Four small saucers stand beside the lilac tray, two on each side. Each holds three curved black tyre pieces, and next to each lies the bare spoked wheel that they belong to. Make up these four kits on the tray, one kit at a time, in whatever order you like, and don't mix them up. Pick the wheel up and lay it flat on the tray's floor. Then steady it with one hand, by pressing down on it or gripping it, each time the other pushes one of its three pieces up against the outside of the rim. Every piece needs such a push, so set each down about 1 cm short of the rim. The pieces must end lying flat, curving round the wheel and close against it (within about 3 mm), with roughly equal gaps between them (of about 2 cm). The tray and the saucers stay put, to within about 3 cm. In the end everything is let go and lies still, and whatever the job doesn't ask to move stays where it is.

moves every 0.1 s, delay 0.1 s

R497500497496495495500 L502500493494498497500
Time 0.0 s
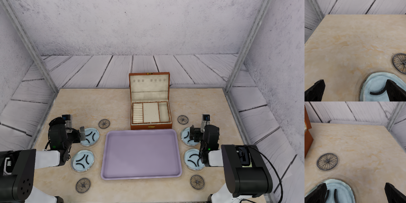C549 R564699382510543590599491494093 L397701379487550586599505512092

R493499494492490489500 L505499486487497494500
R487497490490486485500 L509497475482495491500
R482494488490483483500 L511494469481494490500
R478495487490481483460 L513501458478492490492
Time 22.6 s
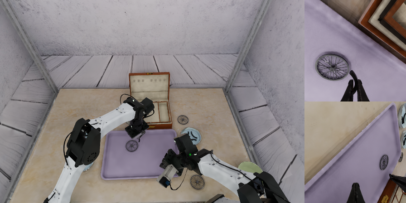C549 R508705330438577516435438544000 L481710369500600499579500561007

L505504498499506501500
L503505498499507501500
L503508497499508501500
L503511497499508501500
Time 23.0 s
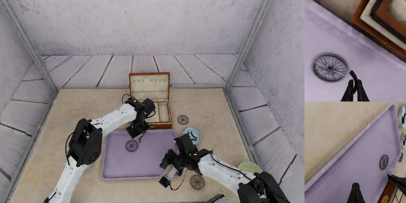C549 R508705330438577516435438544000 L481711369500600499582501558007

L503511497499507501500
L503510497499505501500
L503507497499504501500
L503506497499503501500
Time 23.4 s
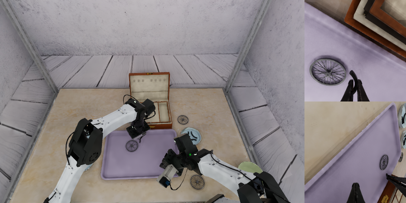C549 R508705330438577516435438544000 L482712369500600500584500554007

L502506497499503502500
L502506496499503502500
L502505497
L501502498
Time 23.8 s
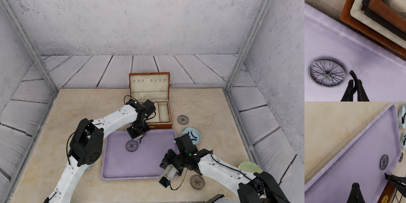C549 R508705330438577516435438544000 L482713368499600499585501553007

hold
L499498501
L499498501
L499498501
L499498501
L499498501
L499498501
L500498501
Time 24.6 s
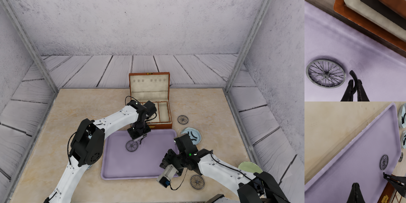C549 R508705330438577516435438544000 L482714368499600498586502552007

hold
hold
hold
hold
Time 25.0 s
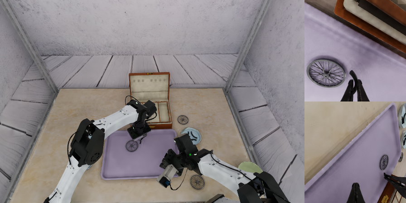C549 R508705330438577516435438544000 L482713368498600499586502552007

hold
L499505500500493499500
L498510500500486499500
L498512500500488499500
L499512499500491499500
L501508500500495499500
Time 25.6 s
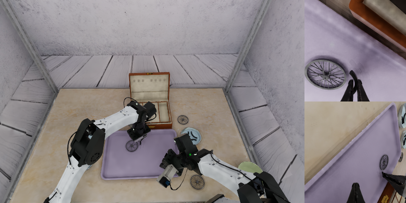C549 R508705330438577516435438544000 L482715368498600498581503558007

L502506501500497499500
L501505500
L501505500
L501505500
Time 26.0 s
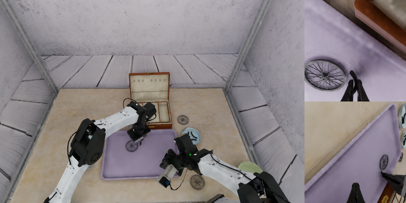C549 R508705330438577516435438544000 L482716368498600499580502560007

L501506500
L500506500
L500506499
L499505498499499500506
